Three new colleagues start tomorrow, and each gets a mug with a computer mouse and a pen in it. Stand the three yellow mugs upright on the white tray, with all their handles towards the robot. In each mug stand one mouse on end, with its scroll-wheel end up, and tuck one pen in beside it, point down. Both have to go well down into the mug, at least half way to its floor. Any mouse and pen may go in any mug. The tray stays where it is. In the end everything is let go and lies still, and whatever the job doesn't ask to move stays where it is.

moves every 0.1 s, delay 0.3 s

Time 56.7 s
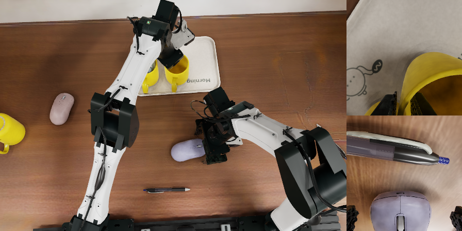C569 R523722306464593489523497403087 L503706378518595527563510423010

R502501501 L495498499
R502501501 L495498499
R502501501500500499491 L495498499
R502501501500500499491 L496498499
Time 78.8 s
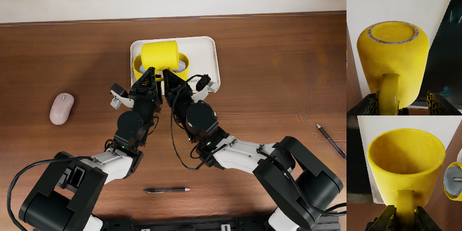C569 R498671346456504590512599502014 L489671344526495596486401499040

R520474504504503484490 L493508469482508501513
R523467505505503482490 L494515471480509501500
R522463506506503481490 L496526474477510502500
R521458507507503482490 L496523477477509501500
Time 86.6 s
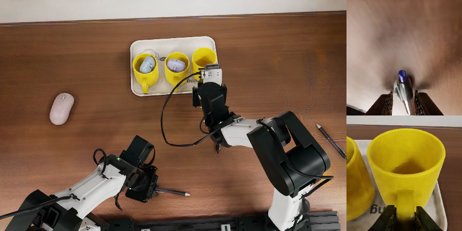C569 R528707360495544589600499506014 L489724274541590486532500595016

R502502500499500500527 L494503500501500504488
R502501501500500500527 L495501502502500503488
R502502500499500500520 L498488507504500502488
R502504499 L501474511506499500490
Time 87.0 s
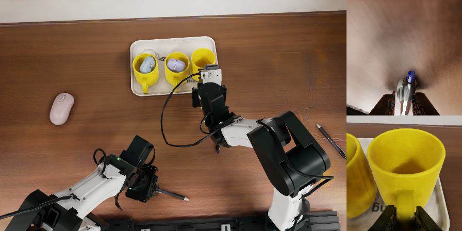C569 R527707360494544589600500507020 L489724274541590486532500595013

R501504498 L501463523511502505490
R500504498 L505453537516504508490
R500500495 L504455546518506510490
R500496494500500500500 L501460550519506511490
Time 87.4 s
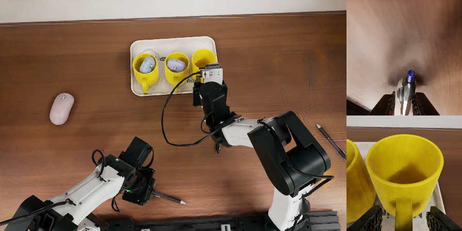C569 R528707361494544590600500507040 L485721272534593485532504595013

R500492493 L499467546518506510490
R500487488 L497470545517507511490
R501483485 L496469546516508511490
R501483484502500502500 L497469547516508510490
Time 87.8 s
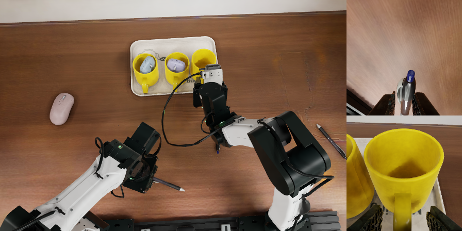C569 R528708360494545589600499507040 L486710284522598496536496593013

R500485480500501501508 L496468549516508511490
R501487476497501501508 L494467549516508512490
R501486476496501501500 L494467549516508512490
R502486477495502502500 L493467549516508512490
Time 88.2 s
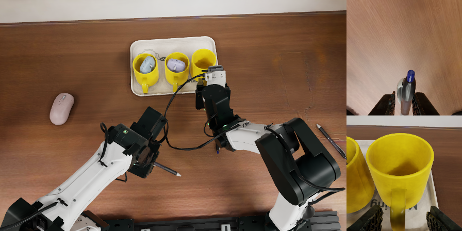C569 R530704356494546589600499507044 L484703295509599506543491590013

R502490476494502502500 L492466549515508513490
R502493475494502502500 L491467548514507513490
R501495475494502502500 L491465548514507513490
R501497475493503502500 L490464548514507513490
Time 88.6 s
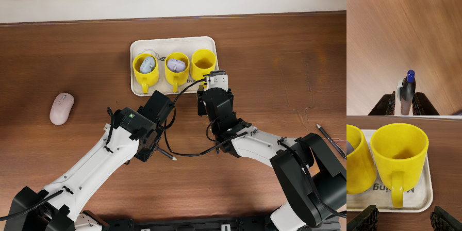C569 R531702348495554584600498508048 L483696307497598517552487585013

R501497476493503502500 L490464548514507513490
R501497476494503502500 L490463548514507514490
R500496476494503503500 L489463547514507515490
R500496476494502503500 L489462547514506515490
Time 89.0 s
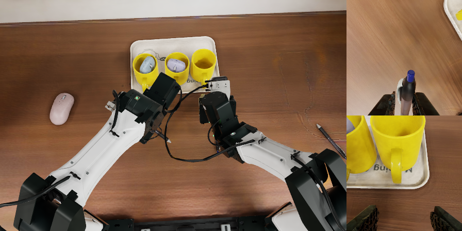C569 R532702340496563578600498507048 L482688320486595528559485579013

R501498475493503502500 L489461546513506515490
R500499473492502502500 L489460546513506516490
R499500472492502503500 L489460546513506516490
R498498473493502503500 L488460545513506516490
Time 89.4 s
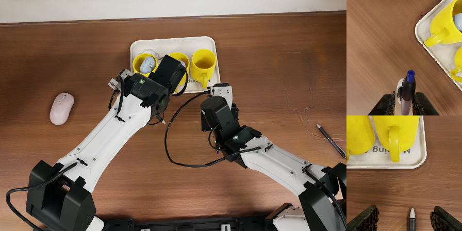C569 R534702332498570571600498505048 L481680332475588539566486574013

R498499472492502503500 L488459544513505516490
R498500472492502503500 L488459544513505516490
R497498472492503504500 L490458546514505516490
R497496472492503504500 L490458545513505517490
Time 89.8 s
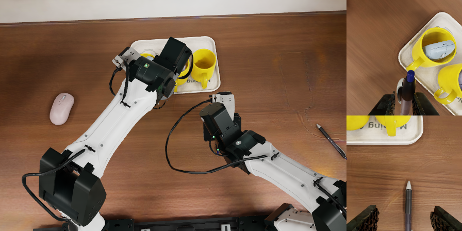C569 R535703322500578563600497504048 L480673344465580549572489568013

R496495475493503504500 L489460541512505517490
R495496478493503504500 L489461542513505518490
R494497481493503504500 L489463540514505518490
R493496486494503504500 L489467533511504517490
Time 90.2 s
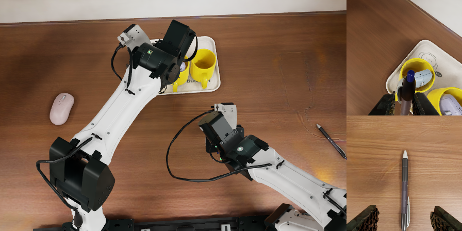C569 R537705312502585552600496503048 L480665357458568561578492563013

R492498488494503505500 L489478526510504518490
R493500489493503504500 L490486523511504518490
R493500492494502504500 L488495513506503517490
R492502499497502503500 L486500503499501514490
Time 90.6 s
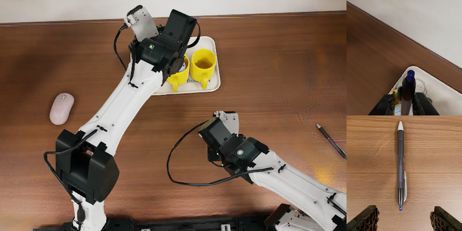C569 R538707305503590543600496500048 L481658369455551573582491557013

R492505503 L488494502500500508490
R494507504 L490493503502499504490
R495507505 L491495503502499503490
R498508503499501500500 L491496503
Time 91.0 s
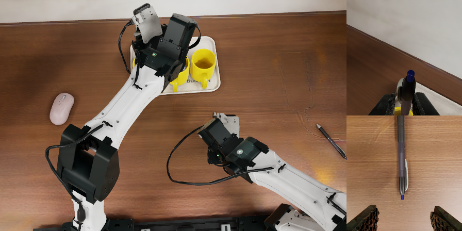C569 R537709303503593537600498499048 L481661373452543577585500553013

R499511502 L492496503
R500512501 L492497503
R501509501 L492496503
R503508499 L492495503
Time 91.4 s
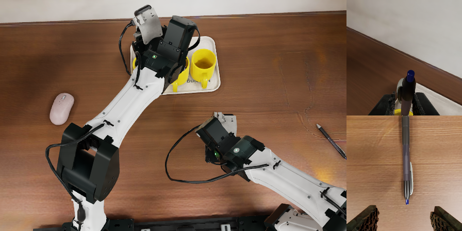C569 R536710304501593538600499499048 L481663373452542577585501553013

R503507498 L492494503
R503507498 L492494503
R502506498 L492494503
R502506498 L492493503
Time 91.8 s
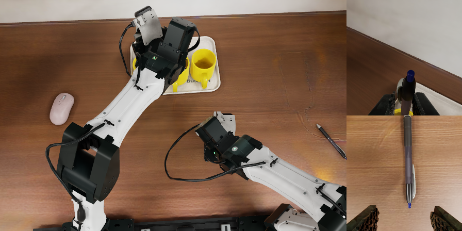C569 R535711305501592538600500499048 L481663373452542577585501553013

R502505498 L493494502
R501503499 L496495501
L499495501
L500496500
L500496500
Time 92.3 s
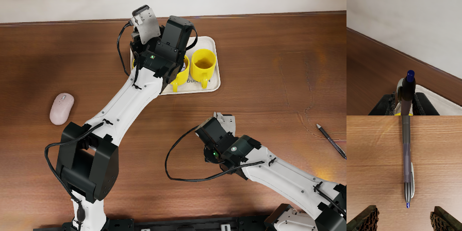C569 R536713305502593537600499499048 L479663374450541577584502554013

L500497500
L500497500
L500497500
L500497500
L500497500
L500497500
L500497500
L500497500
L500497500
L499506498
L498515496499500500490
L497530494
L497538494
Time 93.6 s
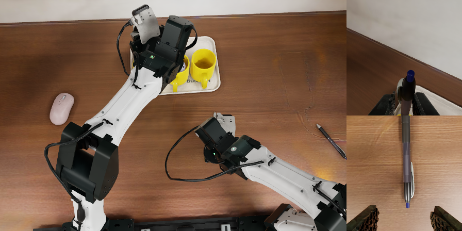C569 R536713305502593537600499499048 L479662374451540577584500554013

L497541496
L497544497
L497546498497500501490
L497551498495500502490
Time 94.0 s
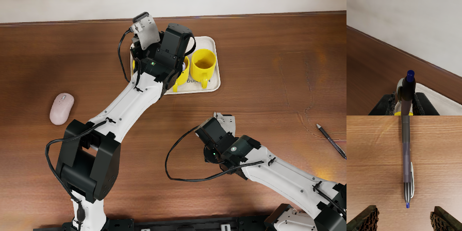C569 R536713305502593537600498499048 L478670373451539578584499554013

R503507500499499499500 L497554498494500502490
R506515501499498499500 L497553498494500502490
R507521502498497498500 L498542499495501502490
R507521503498496498500 L500533500496501501490
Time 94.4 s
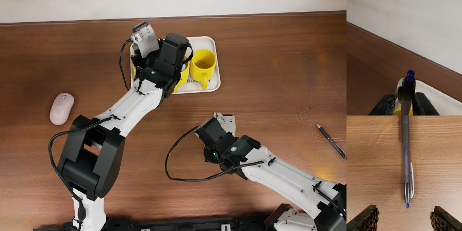C569 R536713305502593537600499499048 L477679374451538578584497554013

R503514502498496499500 L501525499496501501490
R500511503499496500500 L501523498495501502490
R497509505499497501500 L500522498495501502490
R498509503498497501500 L501521498495501502490
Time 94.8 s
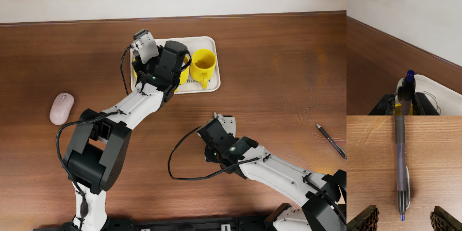C569 R538720306503593537600497499048 L477685374450538578584497555013

R498508502498497501500 L501520498495501502490
R497506503499497501500 L501520498495501501490
R497506503499497501500 L500517498496501501490
R497507502 L501511498
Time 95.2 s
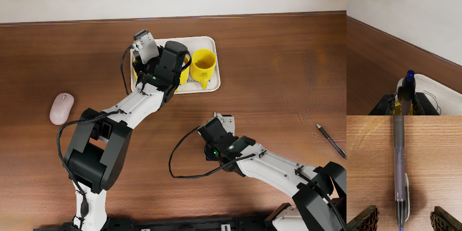C569 R538722308503592538600497500048 L477686374450538578584497555013

R498508502 L501506498
R499507500498498501500 L501503499
R499505499498498501500 L500502499500501500516
R498502499498498501500 L500501500500501500516
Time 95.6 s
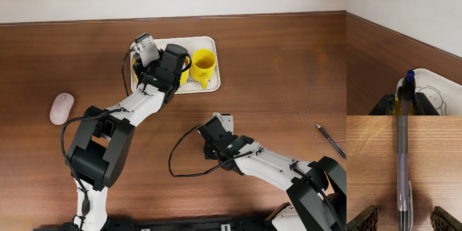C569 R537724310502592539600497500048 L477690374450540577584500555013

R498502498498498501495 L501499500500500500512
R498502498498498501495 L501498501
R499502498498498501500 L500497501
R499502498 L500497501
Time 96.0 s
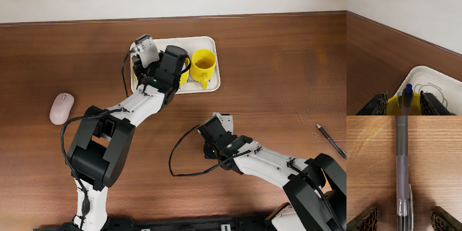C569 R537725310502592539600498500046 L477691374450540577584500554027

R499502498 L500497501
R499502498 L500497501
R500502498 L500497501
R500502498 L501497501
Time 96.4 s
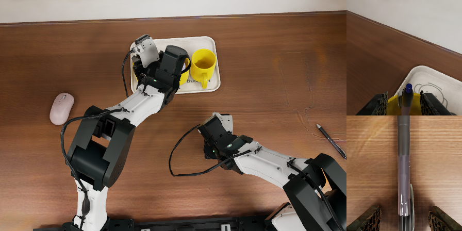C569 R537725310501592539600498501043 L477691373450541577584501554027

R499502498 L501497502
R500502498 L501497502
R500502498 L501497502
R499502498 L500497501
R499502498 L500499501
R500502498
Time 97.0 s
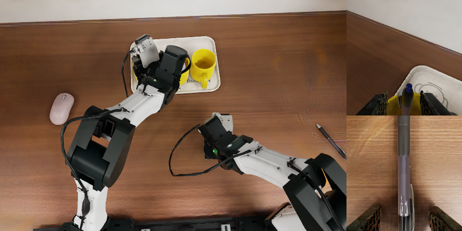C569 R537725310501592538600498501043 L477691374450541577584501554027

R500502498
R500502498
R500502498
R500502498498499500490
R500502498498499500490
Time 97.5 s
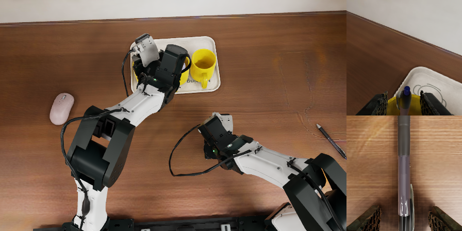C569 R537725310501592538600498501043 L477691374451540577584500554027

R500502499499499500482 L502494496501500499500
R501502499499500499486 L505487492502500499500
R503502499499500498474 L510480485503500499500
R503502499499500498480 L514472479504500498500
R502500501500500499488 L514463477502502496500
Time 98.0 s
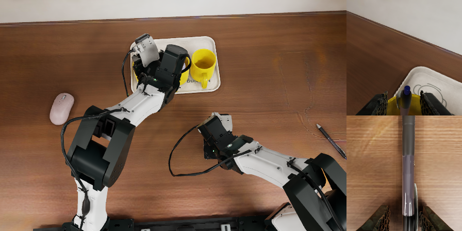C569 R536725310499593538600500502021 L477691374450541576584501554027

R500497503501500499488 L509458478501504494500
R498484506502500500488 L502462481498505493540
R495471509503501501490 L501470482495506492540
R493462513502495498490 L499476485494508492538
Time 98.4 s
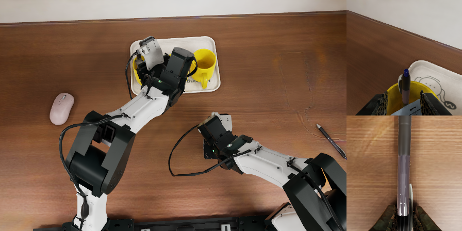C569 R536725310499593538600500502013 L480686368450543576585504553027

R490457518503489495490 L496476490494508491520
R487457523503483492490 L492475491493509492509
R487460523503480490490 L488476492492509493500
R488465522502479488490 L487476493492510493500
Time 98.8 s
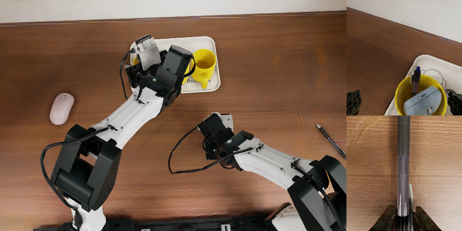C569 R538720308505595531600493506013 L479681362456552573587506548086

R489471520501478486490 L487477493492510494500
R491473518500478485490 L486478494492511494500
R489473517500478485490 L485480494492511494500
R487473517500477485490 L485485494490511495500
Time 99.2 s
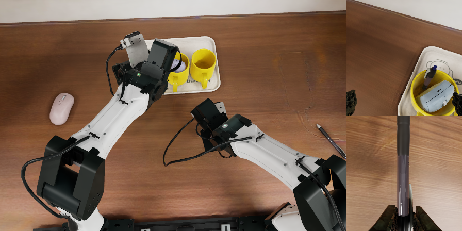C569 R537712313512595528595480525013 L472678360461562568590508543086

R487474518500477485490 L485489495489511496500
R488474517499478484490 L484492496489512496500
R488474517499478484490 L483495496489512496500
R488474518500478484490 L482496495489512496500
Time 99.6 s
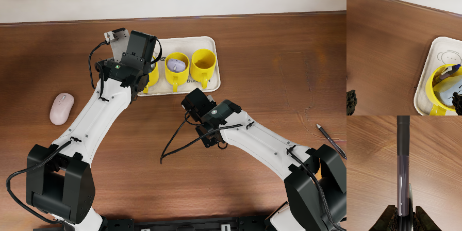C569 R536707315523594525582467547013 L464676358467573560592512537086

R488474518500478484490 L483495496489512496500
R488474517500478484490 L482496497490512496500
R488474517500478483490 L482500498489512496500
R489474517500478483490 L481506497488513496500
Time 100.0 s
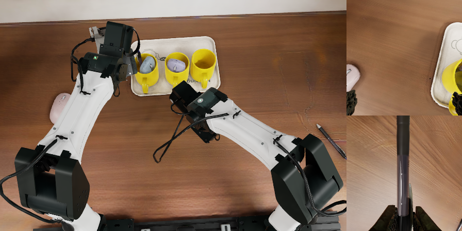C569 R536701318536590524563458565013 L455676357472581551595515529086

R488474518500479483490 L481509497488513496500
R488473518500479482490 L481509498488513496500
R488473519500479482490 L481509498488513496500
R487472519500478482490 L481510499489513496500
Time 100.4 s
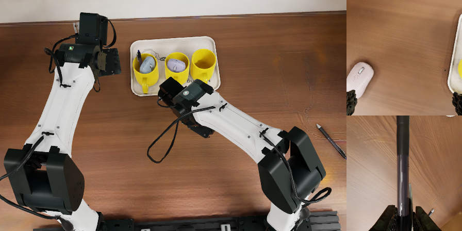C569 R535696322547584527540453579013 L445677356477588542597516521086

R487472520500478482490 L481511499489513496500
R487471521500478482490 L481512500489513495500
R487470522500478482490 L481513500490513495500
R486468523500478481490 L482515500490513495500
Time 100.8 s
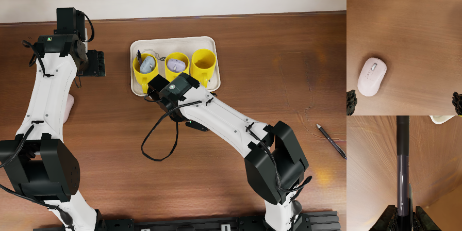C569 R533690326557575533513452587013 L435681355480593530598517511086

R485467524500478481490 L483515500490513495500
R483466526501477481490 L483516501490512495500
R483465527500477481490 L483517501490512494500
R483463529500476480490 L485518501490512494500
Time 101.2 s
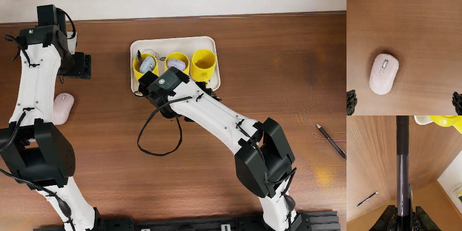C569 R532684332563566542487456589013 L426686354485597518599516501086

R482461531500476480490 L486519501490512494500
R481461534500477480490 L490518501491511494500
R481461537500478481490 L491517501492510494500
R485467530500482484490 L495513501494508494500
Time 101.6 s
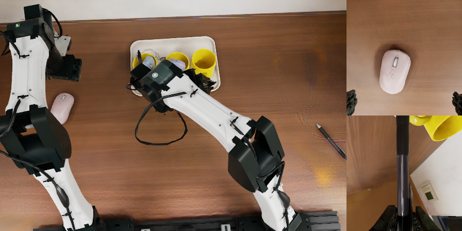C569 R528676341563556554460464584013 L419692354488599506599512491086

R487468530499483485490 L497511501495508495500
R488467533499485485490 L499512501494507495500
R488467536498485485490 L500513500494507495500
R488473535498486486490 L499515500494506495500
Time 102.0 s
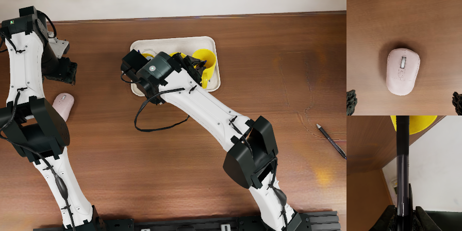C569 R522668351558548566440471574013 L415698354491600497598508484086

R488480531498488487490 L499513499494506495500
R489484527498490489490 L499510500495505495500
R490486522498492491490 L500508500497505496500
R493487517500494493490 L501507500498504497500
